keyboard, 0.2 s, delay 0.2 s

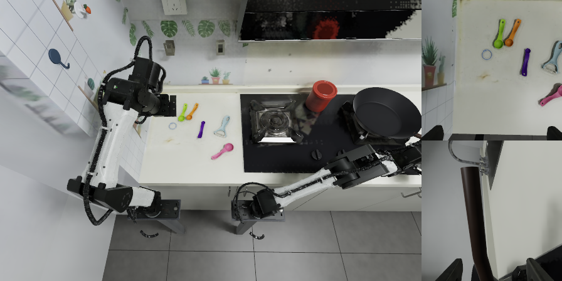R 838 774 371, 91 19 37, -11 97 -22, 59. L -190 583 445, 2 88 48, 100 -2 0, 94. Camera 887, -2 88 48, 100 2 0

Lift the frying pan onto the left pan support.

R> d10 r3 w6 l1 x7
